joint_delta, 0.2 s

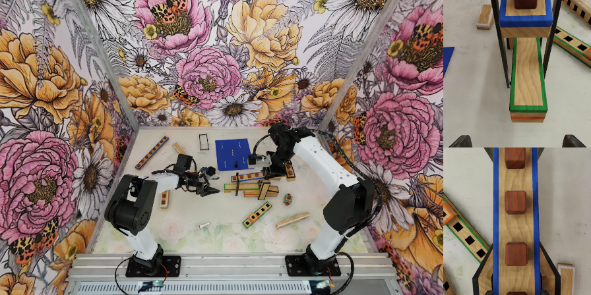R joints 21 101 97 -80 -16 -69, 305 -140 178, -1 29 -96, 100 1 0, 31. L joints -16 100 50 -5 57 53, 307 66 87, 5 -90 -44, -100 -5 -3, 64. Camera -124 54 866, 64 -1 -77, -1 -100 1

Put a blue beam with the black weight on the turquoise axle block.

R465477459530435471469 L502486503480528503501
